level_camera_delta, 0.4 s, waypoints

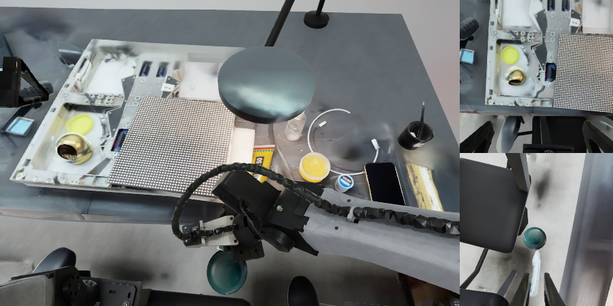R -27 535 84, -48 87 -9, -17 1 99, 17. L -333 263 251, 2 89 45, 100 1 -5, 93. Camera 566, -2 87 48, 100 3 0

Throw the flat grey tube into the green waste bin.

R494530490500500499483
